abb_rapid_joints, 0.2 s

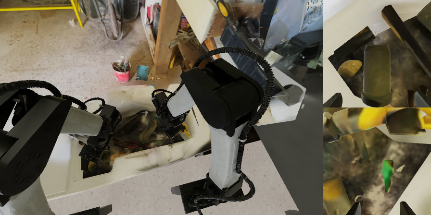R joints 16 123 46 -11 7 78, 280 -167 -114, 7 -10 -99, -88 -47 -2, 44. L joints -28 118 47 -24 -17 -85, 250 153 -87, 6 30 -95, 84 -53 -12, 80. Camera 53 -6 572, 45 -20 -87, -23 -97 11
T_ROB_R: MoveAbsJ [16.5,122.7,45.6,-10.6,6.6,78.5], vmax, fine, tool0;
T_ROB_R: g_MoveTo 43.8;
T_ROB_L: MoveAbsJ [-28.0,118.4,46.7,-23.6,-16.9,-85.4], vmax, fine, tool0;
T_ROB_L: g_MoveTo 80.1;

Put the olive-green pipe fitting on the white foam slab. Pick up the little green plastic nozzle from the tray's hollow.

T_ROB_R: MoveAbsJ [16.6,122.7,45.5,-11.3,6.8,78.5], vmax, fine, tool0;
T_ROB_R: g_MoveTo 43.9;
T_ROB_L: MoveAbsJ [-28.2,118.5,46.7,-24.6,-17.2,-85.6], vmax, fine, tool0;
T_ROB_L: g_MoveTo 79.6;
